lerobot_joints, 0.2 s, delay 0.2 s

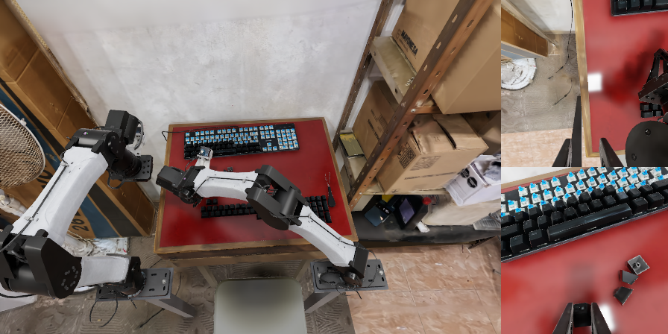R joints 64 143 115 -47 47 73, 341 111 36, 74 -15 -66, -26 -96 -7, 18. L joints -10 74 69 -69 -2 -7, 261 272 173, 27 -1 -96, -4 -100 0, 26. Camera -164 -28 853, 54 -1 -84, -4 -100 -1
{"right_j1.pos": 64.1, "right_j2.pos": 142.6, "right_j3.pos": 115.3, "right_j4.pos": -46.6, "right_j5.pos": 46.9, "right_j6.pos": 73.5, "right_grip.pos": 19, "left_j1.pos": -9.7, "left_j2.pos": 74.4, "left_j3.pos": 68.7, "left_j4.pos": -69.1, "left_j5.pos": -1.9, "left_j6.pos": -7.3, "left_grip.pos": 28}

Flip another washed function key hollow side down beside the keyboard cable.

{"right_j1.pos": 64.9, "right_j2.pos": 144.8, "right_j3.pos": 112.7, "right_j4.pos": -39.8, "right_j5.pos": 54.3, "right_j6.pos": 68.9, "right_grip.pos": 15, "left_j1.pos": -9.7, "left_j2.pos": 74.4, "left_j3.pos": 68.7, "left_j4.pos": -69.1, "left_j5.pos": -1.9, "left_j6.pos": -7.3, "left_grip.pos": 27}
